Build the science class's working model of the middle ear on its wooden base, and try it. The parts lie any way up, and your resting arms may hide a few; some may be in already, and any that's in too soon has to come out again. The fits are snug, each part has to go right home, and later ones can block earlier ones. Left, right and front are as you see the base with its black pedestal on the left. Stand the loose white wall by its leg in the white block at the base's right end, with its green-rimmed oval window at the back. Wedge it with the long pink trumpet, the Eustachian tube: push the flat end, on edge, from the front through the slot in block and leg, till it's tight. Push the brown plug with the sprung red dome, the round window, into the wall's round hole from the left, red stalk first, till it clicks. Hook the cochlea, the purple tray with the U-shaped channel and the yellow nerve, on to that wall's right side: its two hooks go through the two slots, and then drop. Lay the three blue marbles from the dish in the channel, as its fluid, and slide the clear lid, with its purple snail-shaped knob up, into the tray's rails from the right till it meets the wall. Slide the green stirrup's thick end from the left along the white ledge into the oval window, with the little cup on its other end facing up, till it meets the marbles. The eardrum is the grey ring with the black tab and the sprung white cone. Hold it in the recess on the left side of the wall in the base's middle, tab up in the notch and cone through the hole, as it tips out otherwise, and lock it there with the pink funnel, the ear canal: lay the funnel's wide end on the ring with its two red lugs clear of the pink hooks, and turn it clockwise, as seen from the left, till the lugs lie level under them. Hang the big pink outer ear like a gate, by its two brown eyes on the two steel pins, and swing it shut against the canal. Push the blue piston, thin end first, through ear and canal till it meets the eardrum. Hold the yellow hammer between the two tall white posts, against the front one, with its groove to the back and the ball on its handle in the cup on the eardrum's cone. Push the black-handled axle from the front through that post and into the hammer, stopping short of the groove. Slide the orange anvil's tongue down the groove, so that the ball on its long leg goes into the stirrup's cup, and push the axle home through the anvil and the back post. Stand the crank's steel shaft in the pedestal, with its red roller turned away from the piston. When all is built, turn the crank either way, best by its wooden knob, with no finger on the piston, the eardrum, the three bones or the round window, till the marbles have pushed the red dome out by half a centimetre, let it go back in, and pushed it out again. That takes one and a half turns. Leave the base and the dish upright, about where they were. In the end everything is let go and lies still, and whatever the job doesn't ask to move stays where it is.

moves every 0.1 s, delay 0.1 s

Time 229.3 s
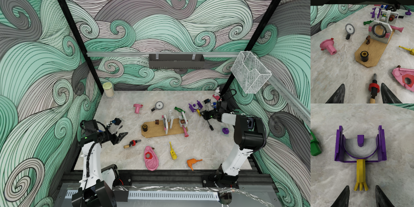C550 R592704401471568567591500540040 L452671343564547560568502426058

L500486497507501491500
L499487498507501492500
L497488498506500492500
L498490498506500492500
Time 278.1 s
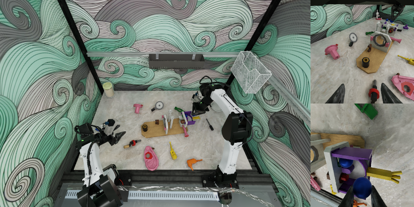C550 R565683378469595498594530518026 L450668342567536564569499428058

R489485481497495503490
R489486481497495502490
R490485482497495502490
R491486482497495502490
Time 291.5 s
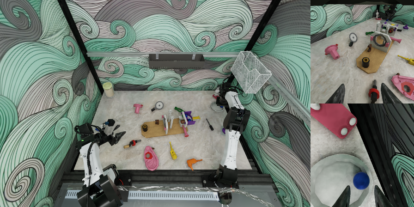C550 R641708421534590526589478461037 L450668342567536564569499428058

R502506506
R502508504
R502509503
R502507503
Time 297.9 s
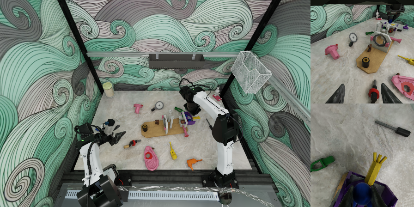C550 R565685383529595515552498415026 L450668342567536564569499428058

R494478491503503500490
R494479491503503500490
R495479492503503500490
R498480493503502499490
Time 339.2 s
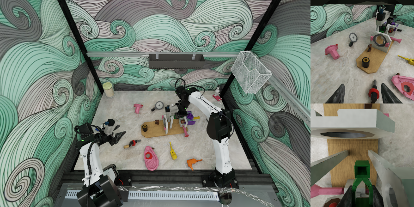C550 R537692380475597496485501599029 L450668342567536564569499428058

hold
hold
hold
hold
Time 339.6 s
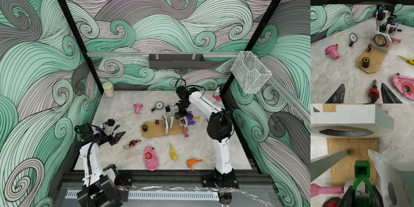C550 R537692380475597496486501599029 L450668342567536564569499428058

R502499500
R505500501
R508500501
R510501502500500499490
R508501501
R504500500
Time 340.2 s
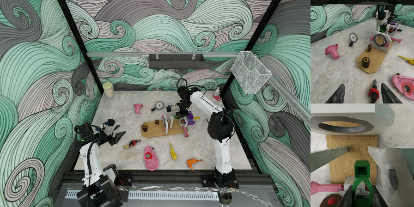C550 R539692381475597496486500599029 L450668342567536564569499428058

R502500500
R503500500
R502500500
R502500500
R502500500
R502500500
R502500500
R502500500
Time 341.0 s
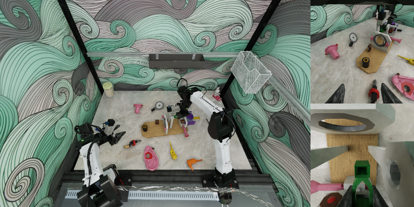C550 R539692380475597496485500599029 L450668342567536564569499428058

R502500500
R502500500
hold
R502500500
R502500500500501499514
R502500500500501499511
R502500500500501499510
R497501501
R494502500
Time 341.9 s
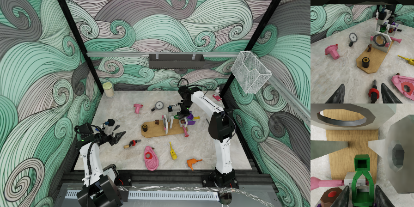C550 R542692381477597496486500599040 L450668342567536564569499428058

R494502500
R495502500
R496502501
R496502501
R496501501
R497501501
R497501501
R498502500
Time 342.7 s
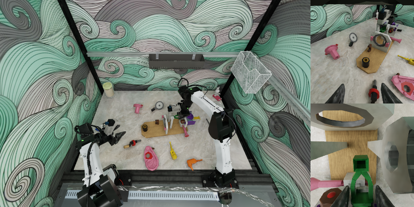C550 R541692381476597497487500599040 L450668342567536564569499428058

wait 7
R501499500
R501496500
R502494500
R503491500
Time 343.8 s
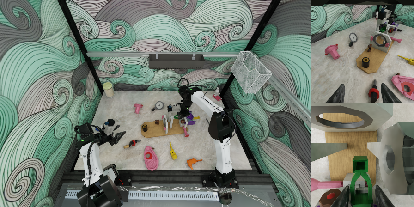C550 R541692381476597497487500599040 L450668342567536564569499428058

R503489501
R503487502
R505486499
R506486497498499499500
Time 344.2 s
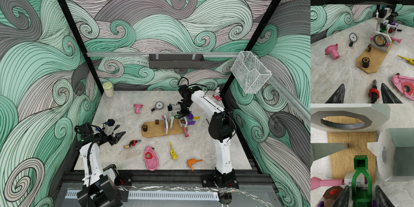C550 R541689381475597497487500599040 L450668342567536564569499428058

R508479498499499499500
R508470502
R515469500500503504500 L487497501498497505500
R523472496497507509500 L474493502496495509500
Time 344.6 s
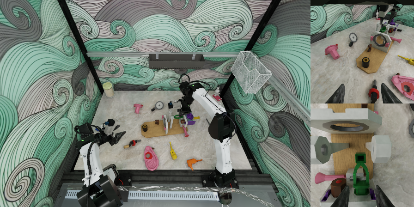C550 R541681382474596500487497599040 L450668342567536565570499428058

R530476490495510511500 L462489507492493512500
R531468488498511513500 L459490509488494513500
R526462488501511513500 L463494508486494512500
R523461488503511514500 L465497511484496512500
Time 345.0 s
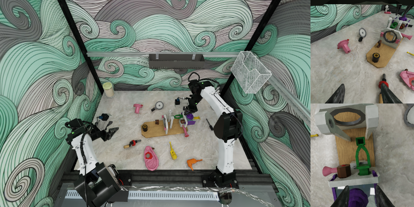C550 R552676380464593498499502600040 L437662347557548566575502434058

R523464489504512515500 L466497515483497513500
R521471491504511513500 L470500515484498511500
R522472491505512514505 L474504519481497511508
R523471491507513516505 L478506523479496509508
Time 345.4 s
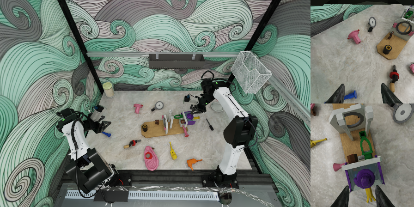C550 R560668376453588505512501599042 L426660354549563561577502436062

R518476493506511513500 L484506519482496507505
R519475492508511514500 L485510523481493507505
R519476490508512515500 L488513526478491508505
R514482490507509512500 L491510523482492506500
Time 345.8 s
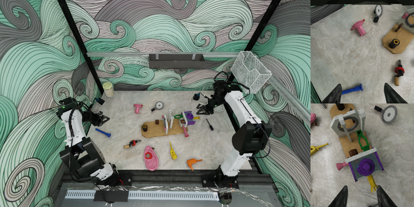C550 R567664371444581514525501597045 L422661363543576550578497437070

R516481490508510512508 L493513526483491507506
R514482490509510512508 L497515527483490508505
R514485488508509512500 L498513531485490509500
R515485487509510512500 L504514534487490509505
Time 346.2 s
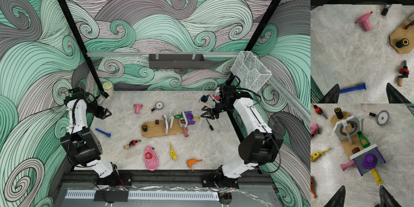C550 R573662365438574524537501593052 L423664374535585540581494442075

R513486488510509512500 L505515533488489510505
R512489485510510513500 L508514536489489511500
R508488492509506509500 L504511525492491508500
R507490491509506509507 L506512523494490508500
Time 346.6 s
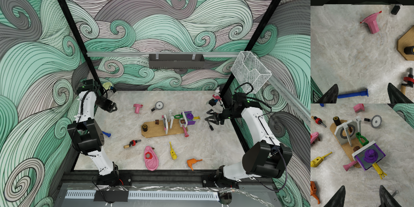C550 R577661360434567534546500589052 L427667384526590534584496446079

R507492490509507509507 L510512524495490508500
R510497482508509510500 L514513533496490510500
R508493489508507507500 L512511528497493508500
R506493489509506507500 L513512526498492508508
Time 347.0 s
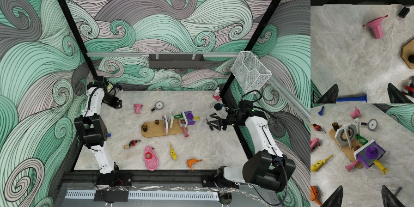C550 R580662355432560542554501584059 L433670391519593530587499450079

R505497488509507508500 L514511526500491508508
R507503481508509510500 L519511531501490509500
R505498488508507507500 L516509525501493507500
R504497490509506507500 L518511525502492507500
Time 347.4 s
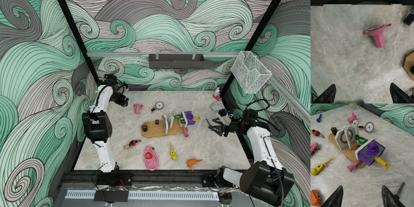C550 R581665349432552551561502579059 L441673398512595530589503454087

R504499490509506507500 L519511525503491507500
R505504485508508508500 L524511529504490508500
R503499490507506505500 L519509524503492506500
R502497493508504504500 L521510522504492506507
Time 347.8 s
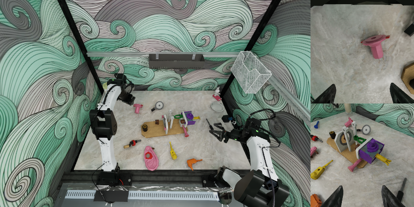C550 R583668343433544560568503573059 L451677405505595532590509458087

R502497495508504504500 L522510521505492506507
R503501493507505505500 L527511525506491507500
R502498496506503503500 L521509522505493505500
R502494499505502502500 L525510520506493505500
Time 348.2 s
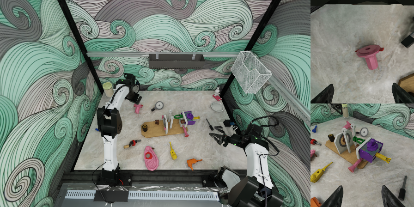C550 R583669341435539565571502570059 L461680409501594534591513462093

R502493502505500501500 L525510518506492505500
R502494502504500500500 L530510521508491505500
R501495502503500500500 L523509518507493504500
R501496501 L527510515507493503500
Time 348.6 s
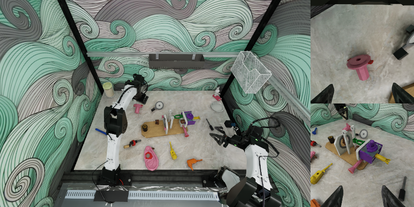C550 R583668341434537565571502570059 L471683412498592538592517465093

R501496501 L528510515508492503500
R501497501 L533511517509491503500
R501498501 L524510515508493503500
L527511512508494503500
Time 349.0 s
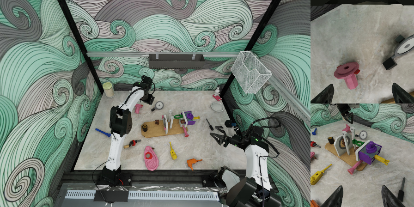C550 R583668341434536566571501570059 L482686414496591542593519469093

L528510511509493502500
L533513512510492502500
L525512512508493502500
L528512510508493502500
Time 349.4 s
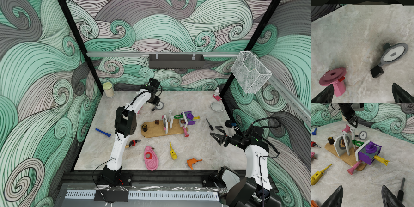C550 R583668341434536566571500570059 L492689414494588546594521472093

L527511509509493501500
L528510508510493501500
L519509508509493501500
L518511507508494501500
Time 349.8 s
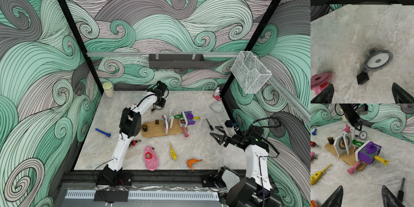C550 R583668341434536566571500570059 L502692414494586551595521475093

L513512507507494502500
L511514506506494502500
L508516505506494502500
L506513505505495502500
